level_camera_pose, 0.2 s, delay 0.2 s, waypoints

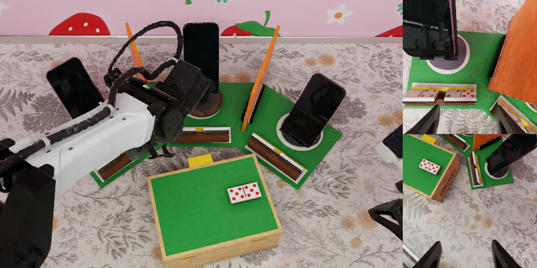R 267 544 226, -37 82 43, 77 1 64, 62. L -120 673 431, -33 81 48, 76 -7 64, 68. Camera 759, 0 85 53, 100 0 0
R567636307463582543577501564062 L470668358467581548576493564068

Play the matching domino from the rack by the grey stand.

R567636307464583543577501563062 L469672359468582548578493563068
